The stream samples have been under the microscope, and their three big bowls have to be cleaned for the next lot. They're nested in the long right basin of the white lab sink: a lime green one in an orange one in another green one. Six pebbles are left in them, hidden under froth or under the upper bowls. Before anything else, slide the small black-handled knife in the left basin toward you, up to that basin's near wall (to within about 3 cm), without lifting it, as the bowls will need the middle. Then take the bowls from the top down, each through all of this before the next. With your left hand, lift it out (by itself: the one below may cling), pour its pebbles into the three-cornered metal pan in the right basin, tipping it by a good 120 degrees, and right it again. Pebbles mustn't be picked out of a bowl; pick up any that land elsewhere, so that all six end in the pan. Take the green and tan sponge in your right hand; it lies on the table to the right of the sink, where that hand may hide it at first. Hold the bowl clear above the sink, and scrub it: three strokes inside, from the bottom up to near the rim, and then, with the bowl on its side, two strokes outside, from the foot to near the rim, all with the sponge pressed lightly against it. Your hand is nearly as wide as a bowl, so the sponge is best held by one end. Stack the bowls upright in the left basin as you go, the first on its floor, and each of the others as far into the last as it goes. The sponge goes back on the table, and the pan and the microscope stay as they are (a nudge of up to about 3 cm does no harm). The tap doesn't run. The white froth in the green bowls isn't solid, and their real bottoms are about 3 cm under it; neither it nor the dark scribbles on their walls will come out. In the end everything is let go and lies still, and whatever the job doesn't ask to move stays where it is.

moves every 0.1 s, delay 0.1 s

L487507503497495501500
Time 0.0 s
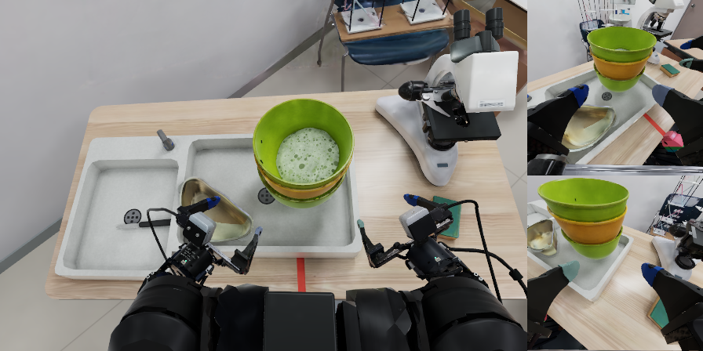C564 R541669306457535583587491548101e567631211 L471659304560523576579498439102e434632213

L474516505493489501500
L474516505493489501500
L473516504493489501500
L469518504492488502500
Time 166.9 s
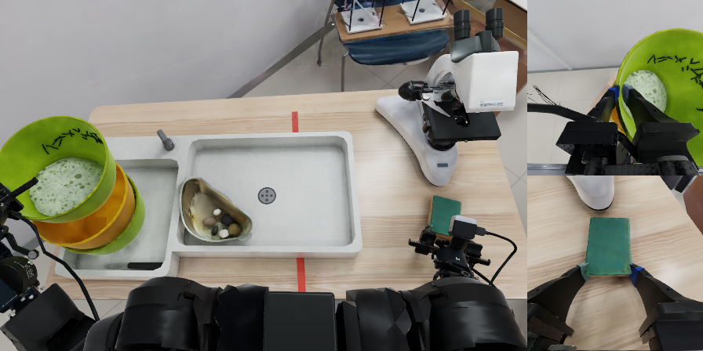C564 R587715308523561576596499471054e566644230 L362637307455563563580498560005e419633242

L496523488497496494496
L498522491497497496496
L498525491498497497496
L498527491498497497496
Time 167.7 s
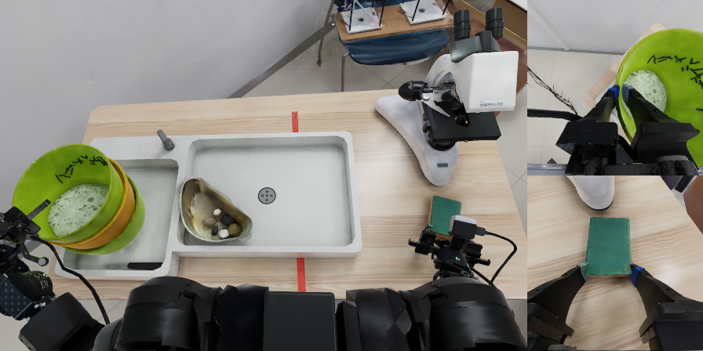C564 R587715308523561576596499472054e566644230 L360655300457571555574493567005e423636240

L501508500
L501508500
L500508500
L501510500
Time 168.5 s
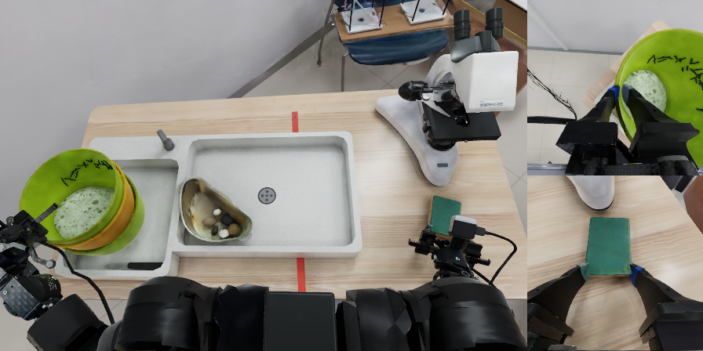C564 R587715308523561576596499472054e566644230 L360660300457571556574493566005e424638239

L500502500
hold
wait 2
R500500500500500500528 L500501500499501500535
R500500500500500500528 L500500500499501500535
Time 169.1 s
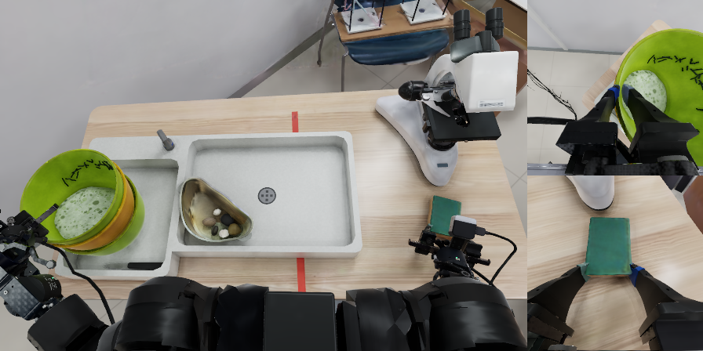C564 R587715308523561576596499472058e566644230 L360660301457571556575493566012e424638239

R500498500500500500523 L501500499499500500525
R500497500500500500506 L501497500500500500506
R500487499 L501487500
R501479496 L500478500
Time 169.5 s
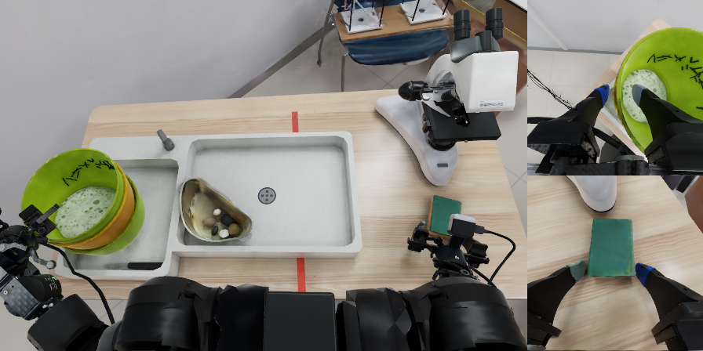C564 R586713308522562576596500472081e567643229 L361660300458572555575493566037e424637239

R504472496 L500469498
R504470495 L502468494
R504467494 L505469483
R504466494 L507470475
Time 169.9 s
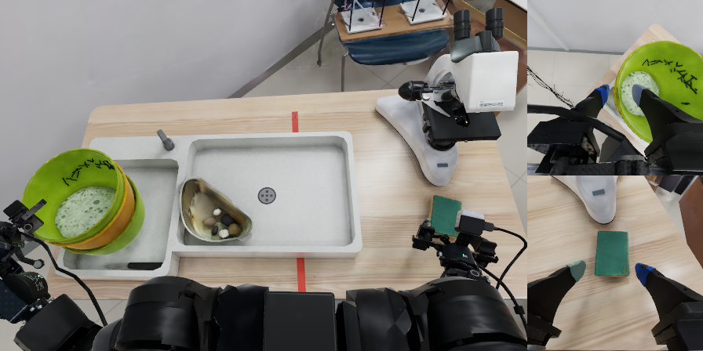C564 R587702307522561576596500472081e569639223 L361648297458571556575493566037e422635238

R505473495 L505482483
R504482497 L502495495e498494489
R503488497 L502501499e497493490
R502490498 L500501498
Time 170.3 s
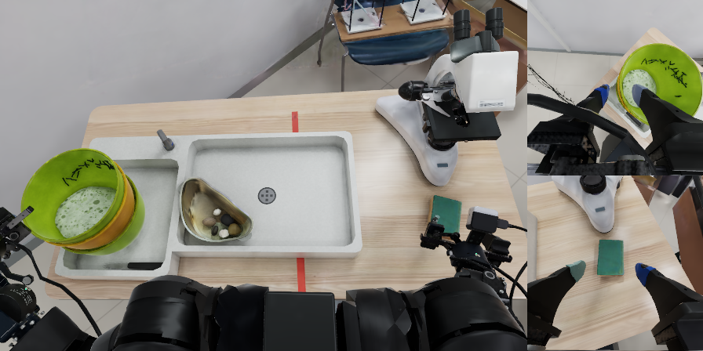C564 R587694305522561576596500472081e571634219 L363644293457571556575493566037e422634235

R502491499
R502491499
R503491499
R503491499 Le498494493
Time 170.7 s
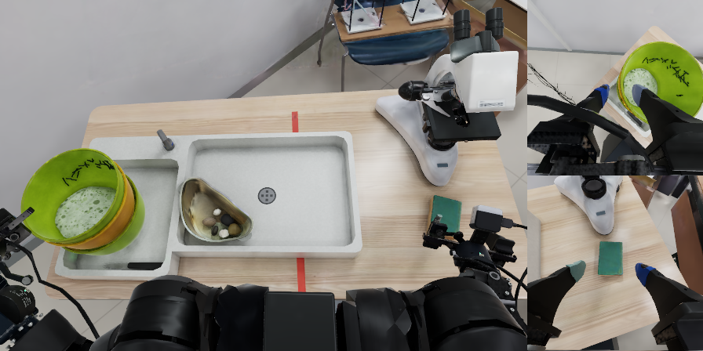C564 R588691305522561576596500472081e572633218 L362643293457571556575493566037e422633234

R502495499 Le498494493
R502497500
R501499500
R501498501
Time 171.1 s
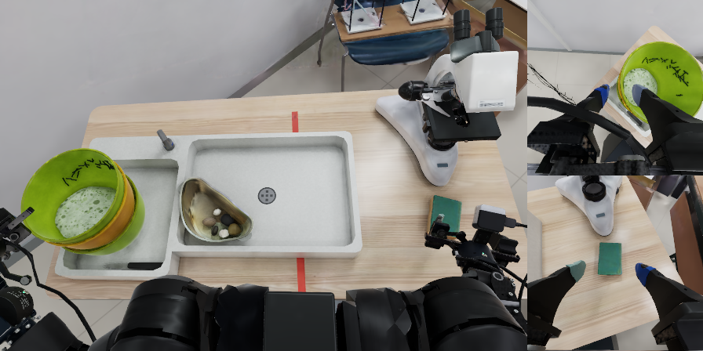C564 R588690305523561576596499472081e572632217 L363643293457571556575493566037e421632232

R501498500
R501498501
hold
hold
hold
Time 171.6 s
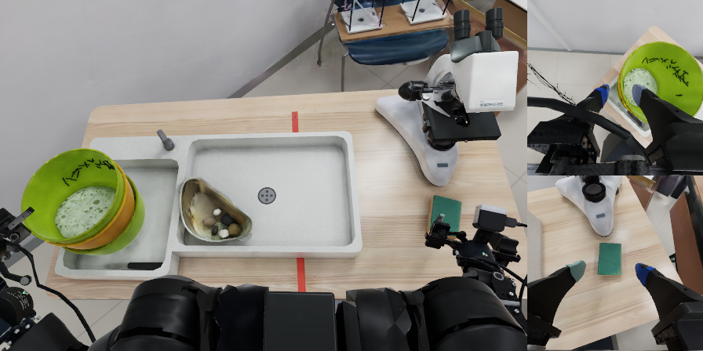C564 R588690305523561576596499472081e573632217 L363643293457571556575493566037e421632232

hold
hold
hold
hold
